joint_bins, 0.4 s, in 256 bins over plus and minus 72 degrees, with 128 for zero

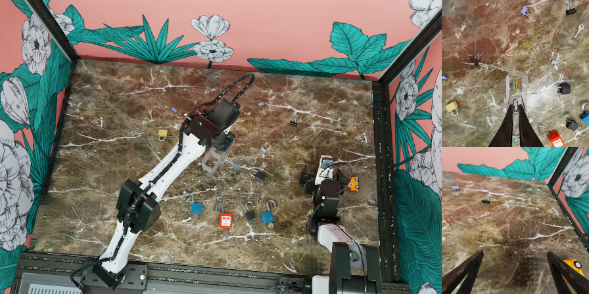R joints 0 91 22 38 7 -3, 375 -326 61, 85 -12 -52, -8 -99 11, 97. L joints -35 134 127 -65 0 -6, 436 7 121, 26 -17 -95, -48 -88 3, 8. Camera 61 -17 1226, 30 2 -95, 8 -100 0

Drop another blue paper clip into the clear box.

128 128 128 128 128 128 255 128 127 127 129 128 128 12
